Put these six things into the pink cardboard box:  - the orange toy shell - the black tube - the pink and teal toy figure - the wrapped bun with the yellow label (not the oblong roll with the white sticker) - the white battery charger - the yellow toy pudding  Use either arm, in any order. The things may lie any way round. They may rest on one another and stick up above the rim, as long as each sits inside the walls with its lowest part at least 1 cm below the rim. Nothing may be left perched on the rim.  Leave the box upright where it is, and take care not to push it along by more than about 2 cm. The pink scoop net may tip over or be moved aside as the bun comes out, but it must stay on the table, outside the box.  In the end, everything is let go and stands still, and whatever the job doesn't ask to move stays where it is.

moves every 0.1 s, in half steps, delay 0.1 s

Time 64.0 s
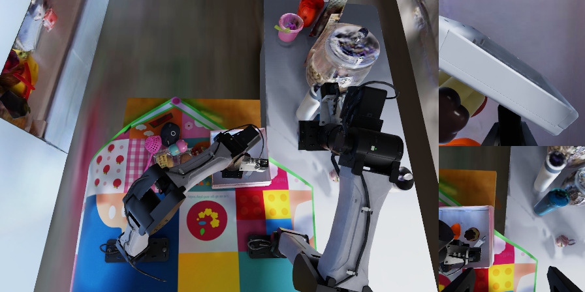C571 R562648312502588548600496504071 L517720304515599498497499400018

L502494501
L502494501500500500514
L502494501500500500512
L502494501500500500510
L500496500
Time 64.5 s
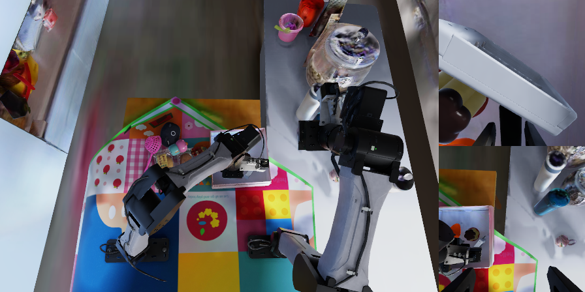C571 R562648312502588548600496504071 L518720304516599499497499400029

hold
hold
L498468499
L496438499
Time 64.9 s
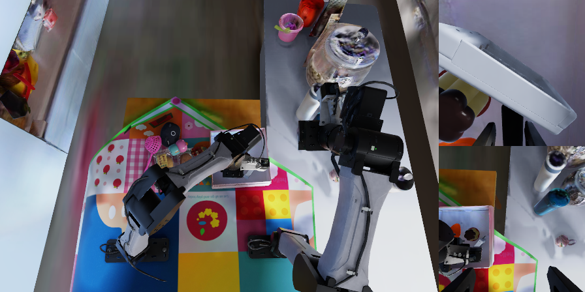C571 R562648312502588548600496504071 L518719304516599499497499400029

L496406499500496500500
L492388494500492500500
L484396492498476500500
L479408490500462498500
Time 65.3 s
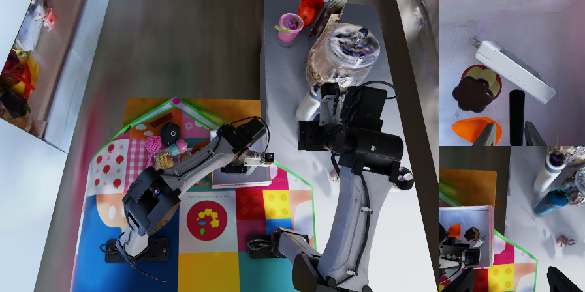C571 R562648312502588548600496504071 L520708306517599499500499400029

L470426493500452498500
L463438498500446498500
L457444508501442498500
L452450515503442497500
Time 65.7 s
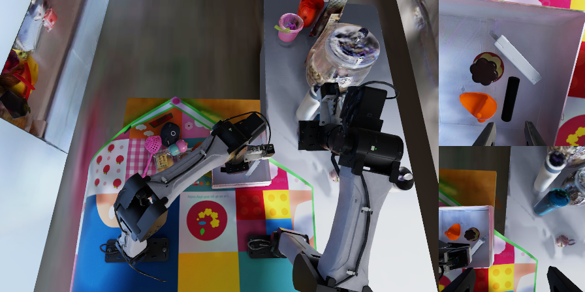C571 R562648312502588548600496504071 L518698304518598501520497402029

L443460521506440499500
L434472524506438499500
L429488523506438501500
L434492526508438500500
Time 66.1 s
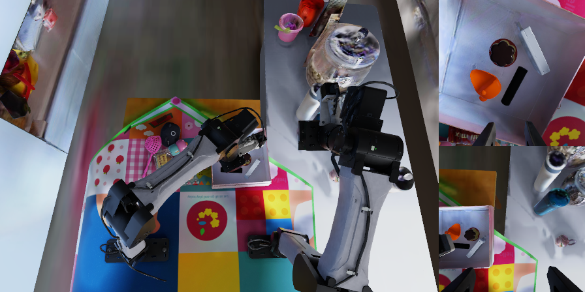C571 R562648312502588548600496504071 L512693306519598506546496411029

L438492533510440498500
L443490538514440497500
L444490540516440496500
L444490540516440496500
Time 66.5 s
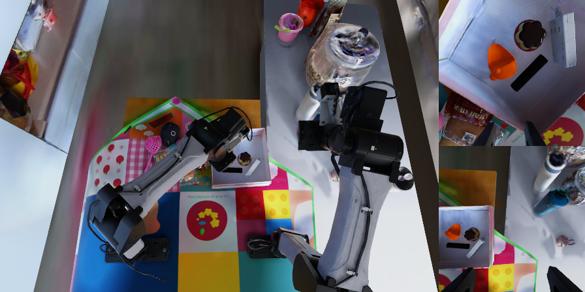C571 R562648312502588548600496504071 L504694308515598509569496428029

L446490539518440496500
L444492540518440496500
L442492540518440498500
L442490540518438498500
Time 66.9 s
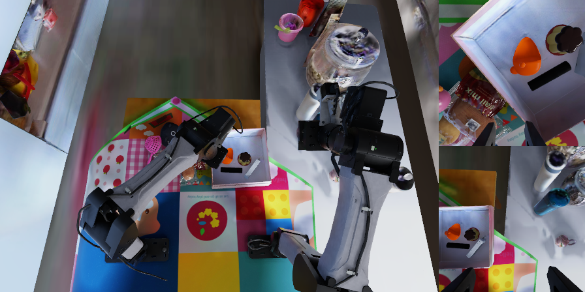C571 R562648312502588548600496504071 L497694311512598515586497449029

L440490541518438498500
L439490539518438500500
L437490539518438500500
L437490537519440502500
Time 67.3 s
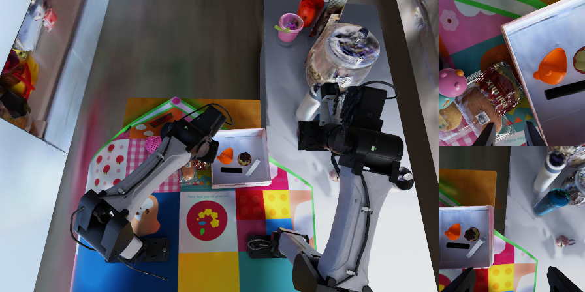C571 R562648312502588548600496504071 L489695314507598519597498475029

L435492538519440502500
L434492536519440502500
L434492536519438504500
L434492534519438504500
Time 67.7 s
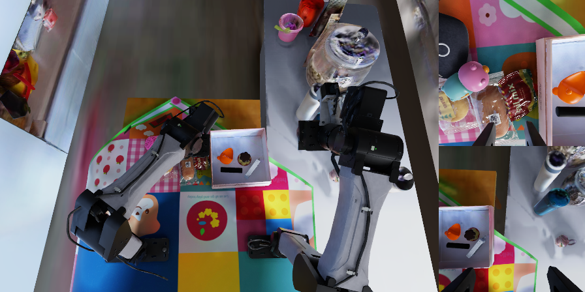C571 R562648312502588548600496504071 L482695318500597523600500502029

L432494532520438506500
L433498530518442506500
L444500525516454507500
L452506522512466507500
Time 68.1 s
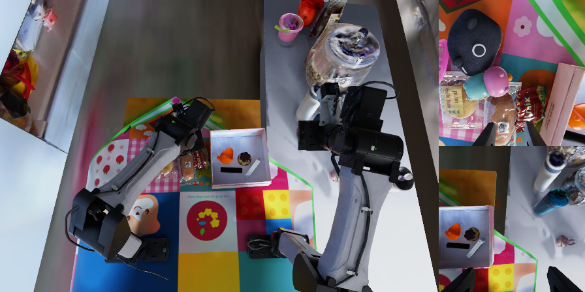C571 R562648312502588548600496504071 L475695321493596526596499529029

L457512518510474508500
L459518516510480508500
L460520515508482508500
L463520517510484508500
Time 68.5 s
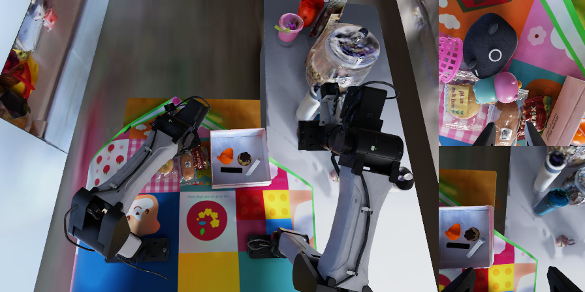C571 R562648312502588548600496504071 L472696322490596526592499540029

L466516520510486508500
L464518521510486508500
L467514518508488508500
L471514517508490508500
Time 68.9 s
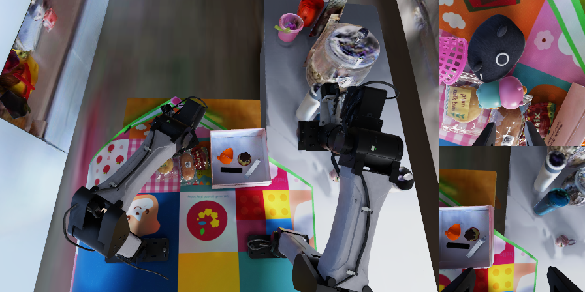C571 R562648312502588548600496504071 L470698323489596526590499544029

L475512514508492508500
L476512512506494509500
L474512512506494509500
L476510512506494509500
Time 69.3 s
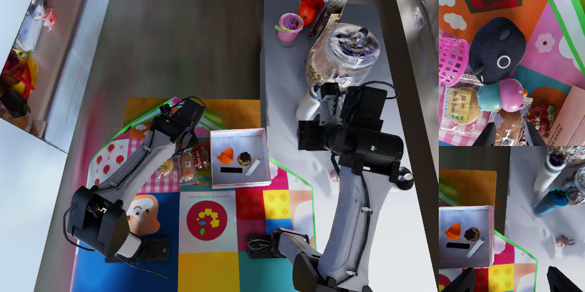C571 R562648312502588548600496504071 L470698323489596527589498545029

L476510512506494509500
L476510512506494509500
L476510512507496511500
L476512512507496511500
L478510509504496509500
L481508508504496507500
L483508508503496505500
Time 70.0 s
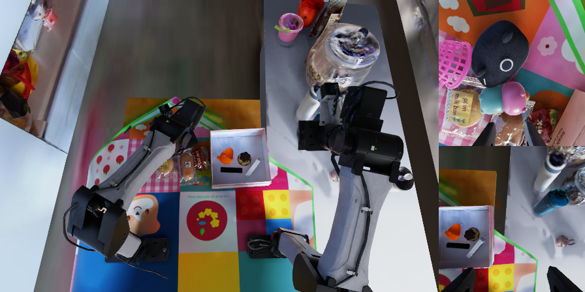C571 R562648312502588548600496504071 L469698323487595527589499546029

L483508508503496505500
L483508508503498505500
L485508508503498505500
L485508506503498505500
L485508506503498505500
L485508506503498505500
L485506506503498505500
L485506506503498505500
L485506506503498505500
L485506506503498505500
L485506506503498505500
L487504505503498505500
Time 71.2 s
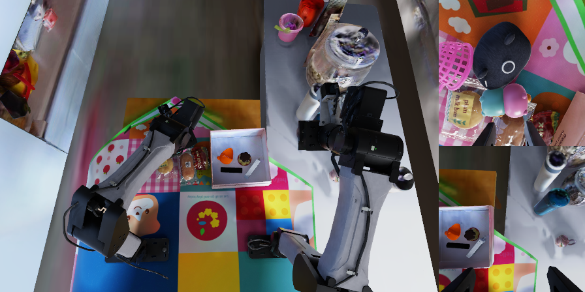C571 R562648312502588548600496504071 L468699324486595528588499547029

L493500506
L497498505
hold
hold
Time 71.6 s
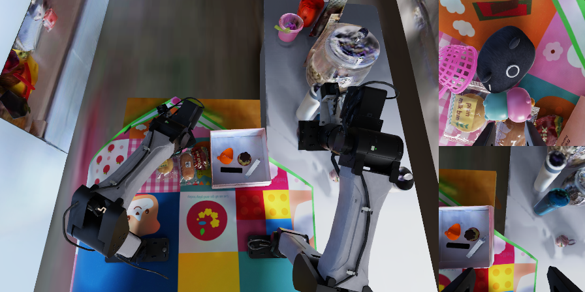C571 R562648312502588548600496504071 L467699324485595528588500547029

hold
L500500502500500502540
L500500502500500502540
L500500502500500500533
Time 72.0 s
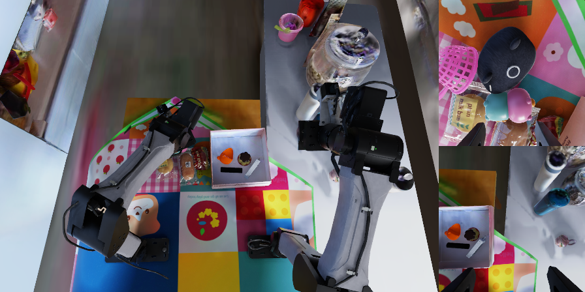C571 R562648312502588548600496504071 L466699324484594529588500547059

L500500502500500500514
L502500501500500500507
hold
hold
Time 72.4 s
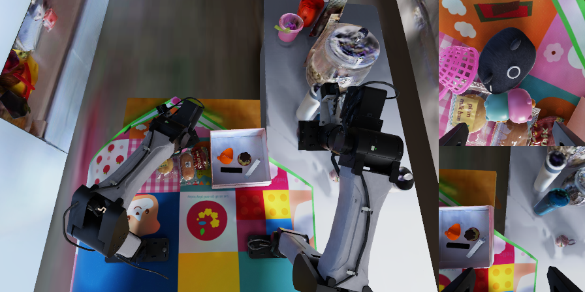C571 R562648312502588548600496504071 L466699324484594529588500547082

hold
L499512502
L497522503
L497534503
L494542501
L497542503
L499540504
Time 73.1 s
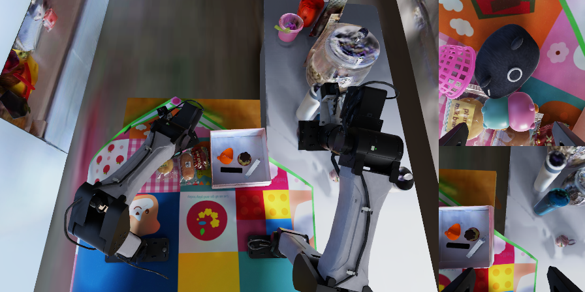C571 R562648312502588548600496504071 L466704324484594528588501548082

L499528504
L499524504
L499524502
L499526502
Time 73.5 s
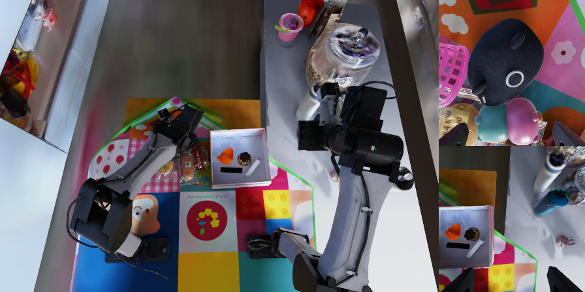C571 R562648312502588548600496504071 L466708325484594529588500548082

L498522500
L500520500
L500520500
L498524499
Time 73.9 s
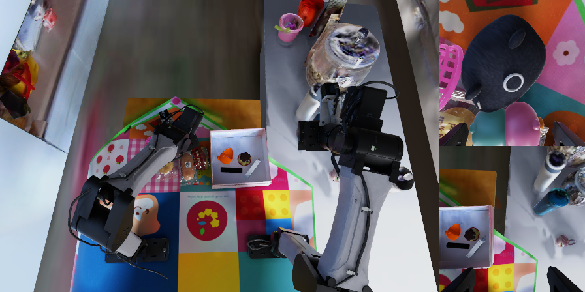C571 R562648312502588548600496504071 L466710325484594529588500548082

L497526497
L497520497
L498512499
L500508500
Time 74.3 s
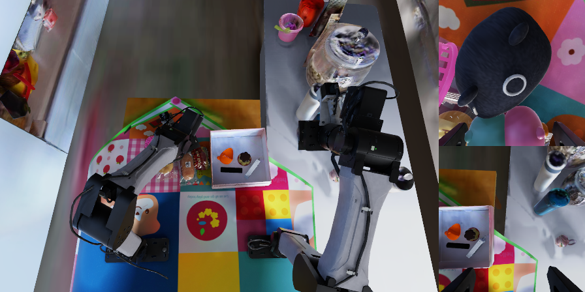C571 R562648312502588548600496504071 L466713325484594529588500548082

L498506499
L497506497
L497506497
L497506497
L497506497
L497506497
L497506495
L497506495
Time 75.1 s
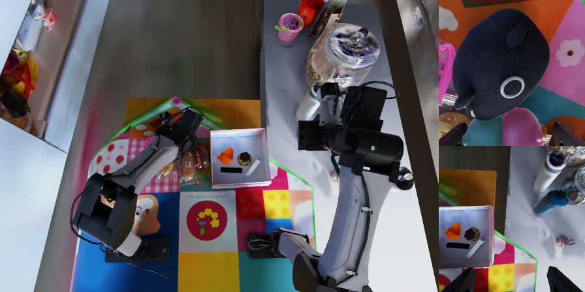C571 R562648312502588548600496504071 L466713325484594529588500548082

L499504496
hold
hold
hold
L500500500500502500460
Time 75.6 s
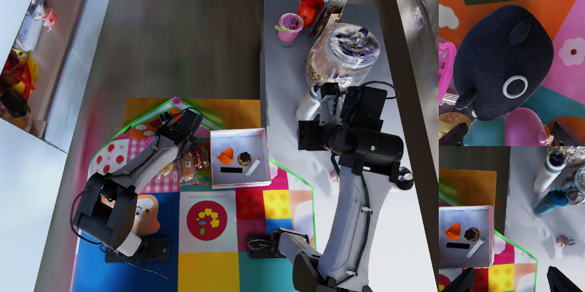C571 R562648312502588548600496504071 L466714325484594529588500548082

L500500500500502500460
L500500498498502500460
L500500498498502500460
L500500498498502500460
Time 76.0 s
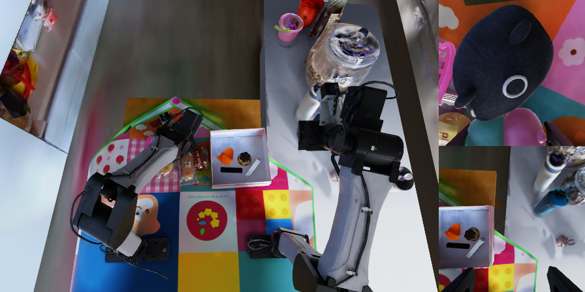C571 R562648312502588548600496504071 L466714325484594529588500548064

hold
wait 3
L500472500
L500442500
L511400502500508500490
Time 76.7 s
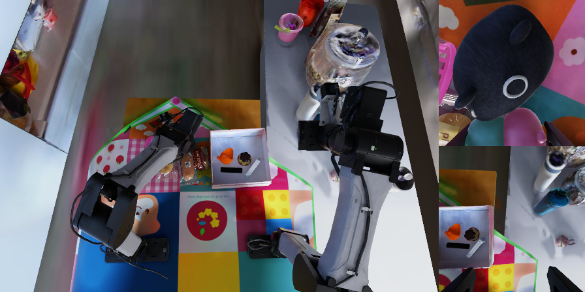C571 R562648312502588548600496504071 L465713325484594529588501548064

L521366503501516498490
L553366498501526498490
L584378491501534498490
L601418483498536499490
